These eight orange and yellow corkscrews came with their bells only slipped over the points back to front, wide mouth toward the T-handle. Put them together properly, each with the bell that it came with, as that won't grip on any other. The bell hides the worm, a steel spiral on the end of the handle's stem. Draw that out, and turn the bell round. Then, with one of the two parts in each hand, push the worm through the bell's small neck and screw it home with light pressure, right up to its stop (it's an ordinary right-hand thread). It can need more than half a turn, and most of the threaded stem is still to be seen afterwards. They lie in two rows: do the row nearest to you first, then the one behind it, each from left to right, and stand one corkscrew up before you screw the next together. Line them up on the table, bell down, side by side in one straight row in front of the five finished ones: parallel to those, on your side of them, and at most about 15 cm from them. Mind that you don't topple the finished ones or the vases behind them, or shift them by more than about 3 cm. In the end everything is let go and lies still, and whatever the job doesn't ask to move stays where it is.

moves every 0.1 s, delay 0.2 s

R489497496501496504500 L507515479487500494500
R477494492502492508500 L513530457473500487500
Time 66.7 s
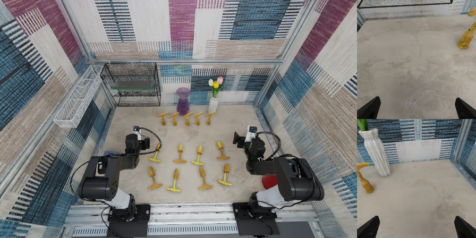C550 R596690378508525597599507490092 L438701379496551586600506501092

R460489484504486513460 L520527435464498482460
R446482479505482517460 L525520421459496479460
R434477474506477521472 L530509413456492480463
R428473471505475523492 L531503408453488481484
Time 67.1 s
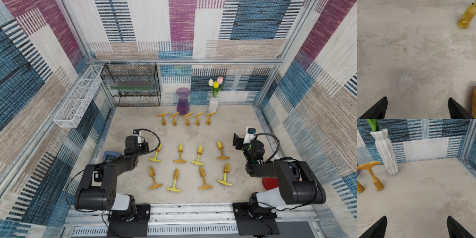C550 R587689374496524597599515500052 L441706365502571570600495503053

R422473467504472524500 L532502406451484487491
R420471465502471525500 L530502405450482492500
R423473465500471524500 L529502411454482499500
R427472467499472523500 L524500418459482504500
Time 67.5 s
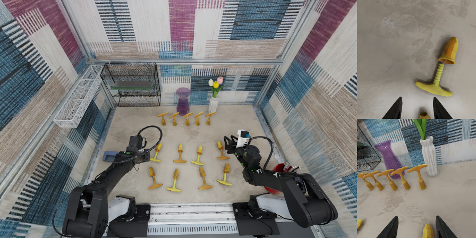C550 R563681365464514592589535529045 L454704344510592538598483514037

R436475471499475519500 L519501434467486507500
R443475475499478517500 L513500449475490509500
R458477485500484513500 L504498468484492508500
R470478491501489510500 L500497481491494506500
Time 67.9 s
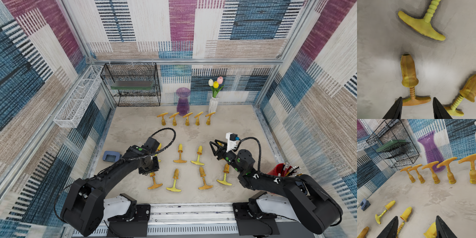C550 R541677355438508578570551550045 L464704325505600506596493525037

R484481496502494507500 L495496488495495504500
R490484498503496505500 L495496492497497503500
R494486500503498504500 L495496494497498503500
R494486501503498504500 L496496494498499503500
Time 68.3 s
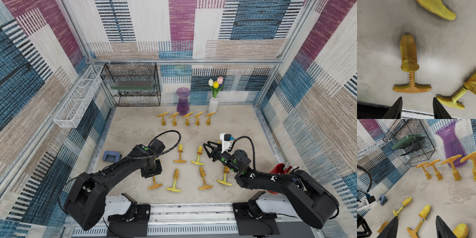C550 R535675353432506573563555555045 L465704321502600500596498529037

R495486501503498504500 L496496495498499503500
R495487501503498504500 L496497495498499502500
R496488500503499503500 L496497496
R497493500 L497498497
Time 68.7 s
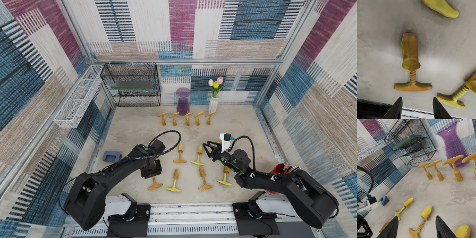C550 R534674353431504572562556556045 L465704321502600499595499530037

R498496500 L497498499
hold
hold
hold
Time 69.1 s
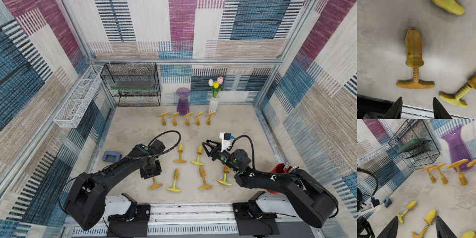C550 R533672353430501572560556557045 L464703320500600497595501530037

hold
L505516509505501498500
L509532517509502495500
L503545508505502498500
L497549498499502501500
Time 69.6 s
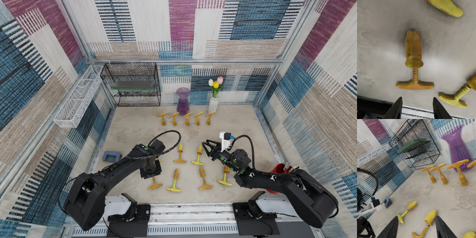C550 R533672353430501572560556558045 L465706321502600501595498530037

L498538497
L499529499
L500520500501502499500
L498518498499502500500
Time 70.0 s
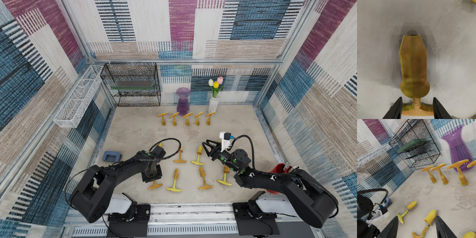C550 R533672353430501571560556558045 L464718319500600499595500530037

L497514496499502501464
L497512496498501501464
L496508494498501500485
L496508494498501500491
